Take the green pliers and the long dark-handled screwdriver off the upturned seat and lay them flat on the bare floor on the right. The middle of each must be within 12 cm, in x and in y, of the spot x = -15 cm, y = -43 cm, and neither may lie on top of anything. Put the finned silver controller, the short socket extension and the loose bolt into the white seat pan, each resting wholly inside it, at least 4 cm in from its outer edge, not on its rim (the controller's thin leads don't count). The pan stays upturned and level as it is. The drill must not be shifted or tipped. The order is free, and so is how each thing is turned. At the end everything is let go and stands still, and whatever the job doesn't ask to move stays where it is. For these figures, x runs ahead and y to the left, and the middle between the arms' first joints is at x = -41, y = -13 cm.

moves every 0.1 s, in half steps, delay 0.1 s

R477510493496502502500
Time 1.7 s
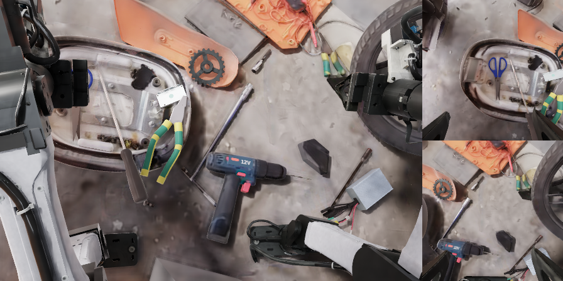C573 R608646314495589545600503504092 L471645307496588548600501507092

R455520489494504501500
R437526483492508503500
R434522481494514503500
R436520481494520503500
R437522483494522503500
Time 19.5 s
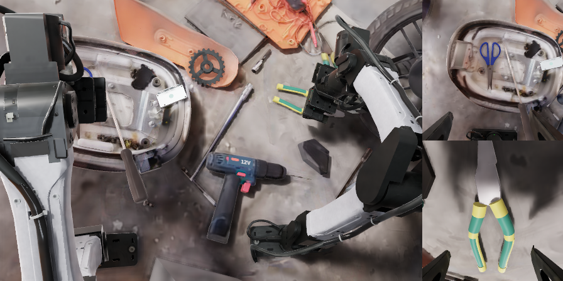C573 R616708330505599509472510405091 L479652300497592539600499510085

R540482460515458494500 L531528453486482499490
R554488447515450494500 L544538444482482496486
R552486449517444494500 L544536444484482496490
R548486449511444495500 L544536444484480496486
R544488444507446495500 L542536444484480496490
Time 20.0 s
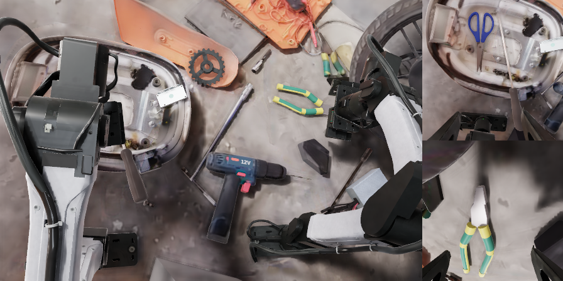C573 R627706319507598516490517402091 L488660291497597526599499515064

R540482446501450494496 L542536444484478496494
R538480444495454493500 L542536444485478494500
R538478442493458493500 L544536444485476494500
R541482440493460491500 L546538443485476494500
R543484440497460492500 L548538443483476492500
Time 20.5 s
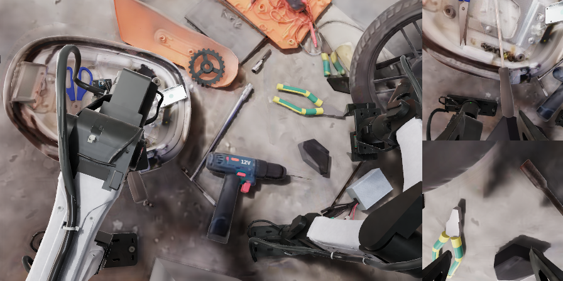C573 R637704306507599514512513402088 L498669279498599512598500521057

R545488438497458492500 L549536441481476490500
R545490436499456492500 L542530448483478490500
R543492436499456492500 L537524454485480490500
R537490436501456490500 L523514470493484493500
R532488441501458488500 L512504483497488494500
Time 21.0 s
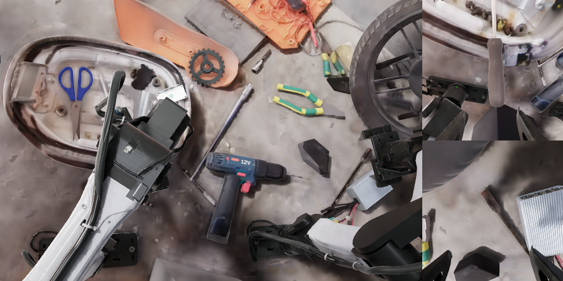C573 R648703291510599511529508405088 L507676270500600500596500529056

R518490462503464490500 L505500494500492496500
R513490469503468490500 L504498496502494496500
R513492471503472490500
R515490471503476488500
R516488480505478488500
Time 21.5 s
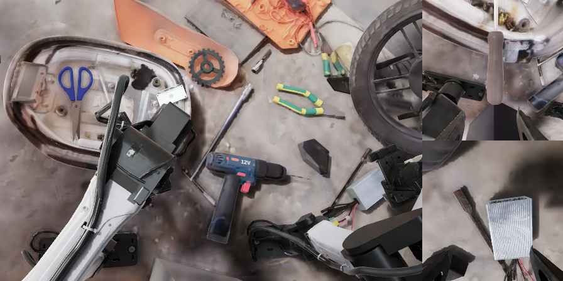C573 R653702280513599511543504410088 L508676268501600499594499533056

R511490489505482492500
R509490493505484492500
R507492495505486492500
R507490495507488493500
R507490495507488493500
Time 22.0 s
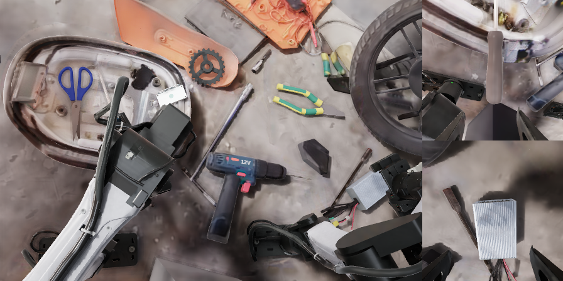C573 R655702275517598511548502412088 L508676268502600500594498534056

R507492495507488493500
R506492497507488495500
R504492502507490495500
R503492508506492497500
R501492512506492497500
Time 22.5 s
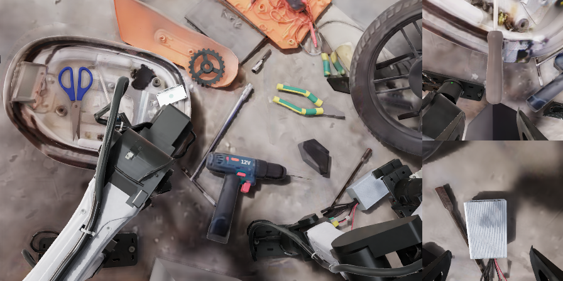C573 R656701273519598511551500414088 L508676268502600500594498534056

R501492512508494497500
R501492512508494497500
R501492512508494497500
R499494508506496499500
R499498506
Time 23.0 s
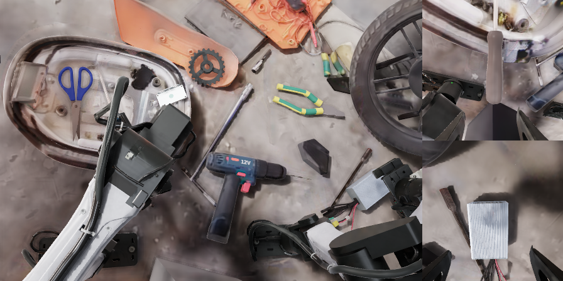C573 R657701273520597514552501415088 L508676268502600500594498534056

hold
hold
hold
hold
hold
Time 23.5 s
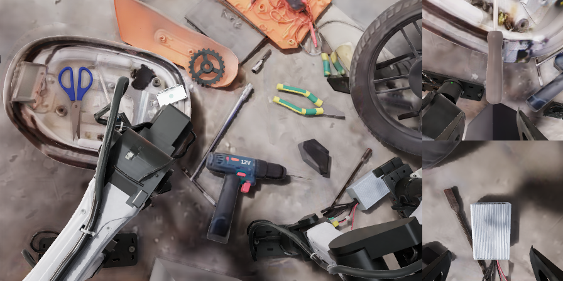C573 R657700274520597515553503415088 L508676268502600500594498534056

R502524502500498500500 L500524502498504500500
R503546506 L502546502498506500500
R498544504 L500542498496506502500
R494546503497498508500 L498538498498504502500
R499542506499498506500 L498534500
R497544506497498506500 L498536498
